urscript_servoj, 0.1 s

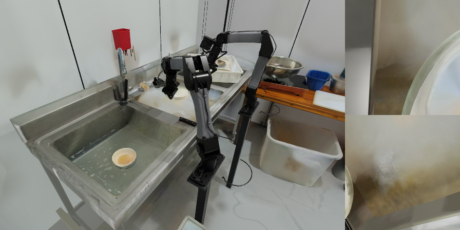R joints 12 83 79 -66 -6 42, 311 -221 263, 30 18 -94, -43 -85 -31, 61. L joints -33 117 102 -56 7 -43, 389 43 186, 21 -26 -94, 12 -95 29, 6. Camera -193 848 707, 48 -68 -55, -82 -58 0
servoj([0.2166, 1.4540, 1.3873, -1.1457, -0.0996, 0.7365]) # right
rq_move(85) # right
servoj([-0.5707, 2.0399, 1.7791, -0.9698, 0.1172, -0.7431]) # left
rq_move(239) # left

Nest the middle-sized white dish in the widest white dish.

servoj([0.2478, 1.4534, 1.3251, -1.0543, -0.0933, 0.7682]) # right
rq_move(82) # right
servoj([-0.6536, 2.0848, 1.8912, -1.0082, 0.1522, -0.7172]) # left
rq_move(255) # left
